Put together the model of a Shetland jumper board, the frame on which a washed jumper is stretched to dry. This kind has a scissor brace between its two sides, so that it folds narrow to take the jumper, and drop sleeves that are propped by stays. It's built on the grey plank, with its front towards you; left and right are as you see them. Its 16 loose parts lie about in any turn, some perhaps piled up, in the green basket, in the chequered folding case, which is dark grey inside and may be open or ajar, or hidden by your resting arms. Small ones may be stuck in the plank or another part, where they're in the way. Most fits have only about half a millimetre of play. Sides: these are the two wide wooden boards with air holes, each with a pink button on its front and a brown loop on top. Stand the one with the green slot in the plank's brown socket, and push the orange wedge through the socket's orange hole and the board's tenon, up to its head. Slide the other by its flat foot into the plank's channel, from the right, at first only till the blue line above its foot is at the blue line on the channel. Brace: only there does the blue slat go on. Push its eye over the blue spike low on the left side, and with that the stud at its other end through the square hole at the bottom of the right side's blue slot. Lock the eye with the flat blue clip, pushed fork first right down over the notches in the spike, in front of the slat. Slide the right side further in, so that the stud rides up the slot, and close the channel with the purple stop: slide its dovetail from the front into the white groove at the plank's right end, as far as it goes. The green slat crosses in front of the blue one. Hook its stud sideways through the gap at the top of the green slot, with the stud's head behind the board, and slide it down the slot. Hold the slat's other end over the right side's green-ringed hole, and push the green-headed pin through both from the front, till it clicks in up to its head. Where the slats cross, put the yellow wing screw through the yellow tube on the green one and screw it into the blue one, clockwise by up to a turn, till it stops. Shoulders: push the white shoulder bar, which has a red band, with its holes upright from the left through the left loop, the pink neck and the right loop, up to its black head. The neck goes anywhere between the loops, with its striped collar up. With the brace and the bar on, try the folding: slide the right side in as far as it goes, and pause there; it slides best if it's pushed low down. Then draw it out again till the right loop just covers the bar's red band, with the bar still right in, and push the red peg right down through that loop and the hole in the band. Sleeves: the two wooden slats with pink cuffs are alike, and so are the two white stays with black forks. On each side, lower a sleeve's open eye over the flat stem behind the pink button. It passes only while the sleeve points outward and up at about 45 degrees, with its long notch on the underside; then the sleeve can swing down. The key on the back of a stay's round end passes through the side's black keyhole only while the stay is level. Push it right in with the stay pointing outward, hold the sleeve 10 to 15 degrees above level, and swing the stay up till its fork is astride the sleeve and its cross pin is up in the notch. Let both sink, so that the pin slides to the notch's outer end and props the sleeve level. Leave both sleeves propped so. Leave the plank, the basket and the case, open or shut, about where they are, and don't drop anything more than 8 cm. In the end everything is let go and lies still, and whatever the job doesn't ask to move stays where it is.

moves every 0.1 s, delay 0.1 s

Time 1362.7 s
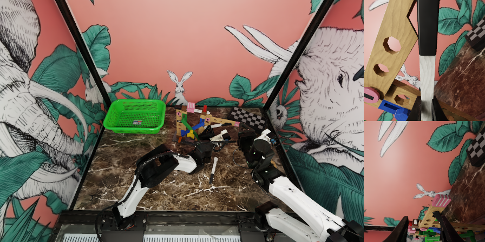C550 R569649367498508600518598493042 L538675385522497597553584490013

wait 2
L500500500500500499515
L500500500500500499515
L500500500500500499513
hold
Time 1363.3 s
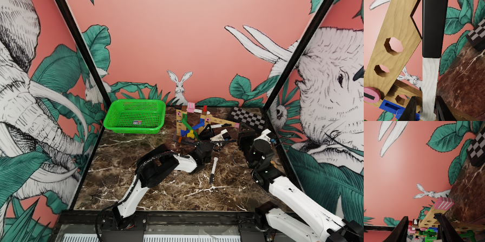C550 R569649367498508600518598493042 L537674385521497598554584491026

L501501500
L501501500
R501503497498500496514
R502506493496500493514
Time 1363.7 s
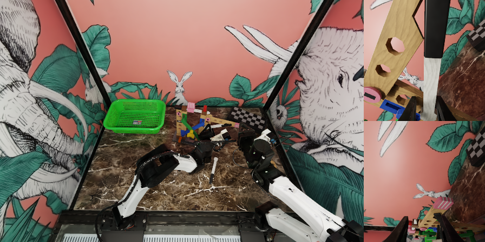C550 R569649367498508600519598492048 L537674385521497598554584491026

R506510493494500487508 L499502490
R509512494492500483500 L496502480500501501500
R511517498489500479500 L493503469
R511519500487500477500 L490500461
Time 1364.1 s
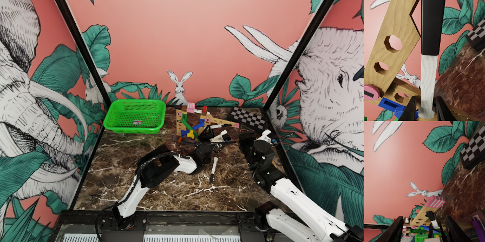C550 R570652366499514599530595487056 L537676383522497598554584491027

R512520500486499477500 L492486467499506502500
R513522500485498476500 L493472476498510500500
R515525499484497476500 L495461486496515499529
R515525499483496476500 L499462489494520500529
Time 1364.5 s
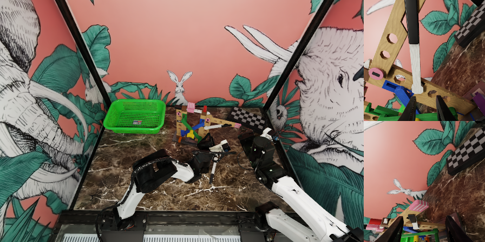C550 R575658366503529596552581474056 L536674372530500595551584484040

R516525498483496477500 L502473489490523503515
R516525498483495478500 L504485487487525506500
R518526496482495479500 L505493485485526508500
R520525496481494479500 L504495483483527508500
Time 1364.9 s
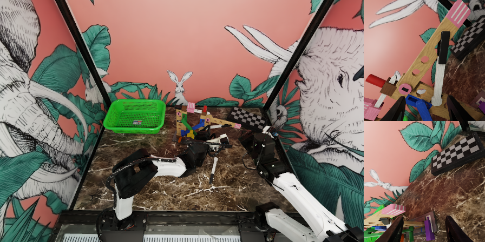C550 R580664365507541591567566465056 L537664371546505589549582471055

R522524495480493480500 L501492482482526507500
R523524494479493481500 L499487481482526505500
R524526492478492483500 L497481480482525503500
R524526491478492484500 L493480478481525503500
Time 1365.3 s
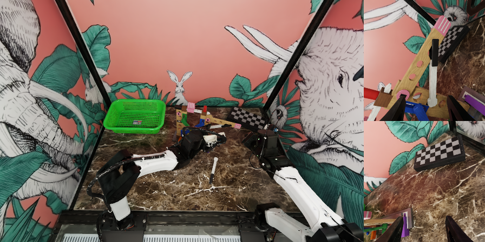C550 R588672364512558580580542457056 L536660369565522573534577447055

R526527490477491486500 L489481475480525503500
R527526490476491487500 L486483472480526502500
R528525489476490488500 L482483468480526501500
R528525489475489490500 L480483465479526500500
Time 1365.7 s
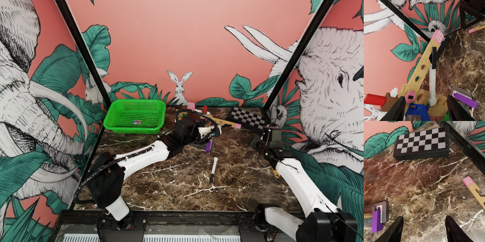C550 R598679362517573566587521455056 L532654367577533554521567429055

R529525487475488492500 L478481460479525499500
R530525487474487493500 L477478457480524498500
R529525486474486495500 L477477454481522497500
R528525486474485496500 L477476454483520496500
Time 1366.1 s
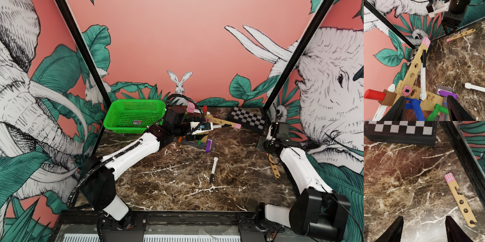C550 R608685360518585550591505459056 L526649362585539535509554417055

R528526486474485498500 L480477456485517495500
R528527485475484500500 L481478458486515495500
R527528484475483502500 L485480462488513496500
R526529483476483503500 L486481467490511496500
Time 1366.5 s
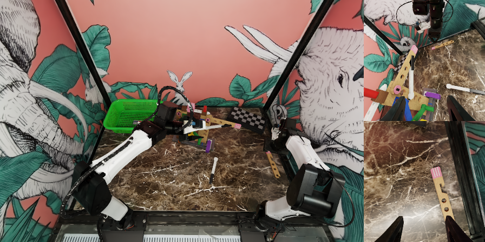C550 R619692358515594531595494471056 L521645354590539518500542409055

R522529484478483504500 L490484473493508497500
R517528484480485505500 L492488479496506498500
R510521486485488505500 L493489483498504498500
R506518487488491505500 L494489486499503498500
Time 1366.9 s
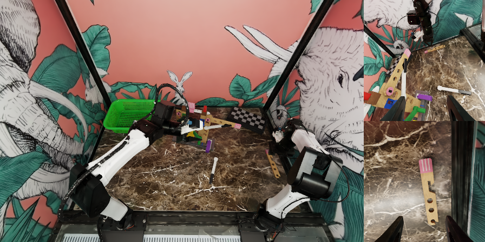C550 R628700356510599514599492486056 L519643350591539511496536407055

R504516488490492505500 L494488487499503498500
R504516489491494505500 L494489487500503498500
R503516489491495504500 L495490489
R500511490493497504500 L497494493
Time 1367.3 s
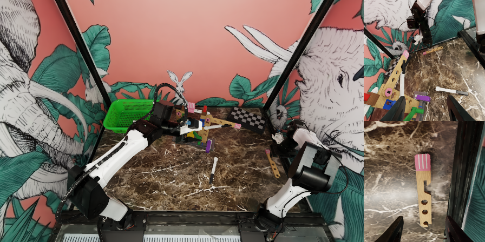C550 R631704355507600507600493495056 L518640347592537509495536407055

R499510491494498503500 L499499497
R499510491495499503500 L500503500
R500513491494500503500 L500503501
R500515491494500503500 L500503502
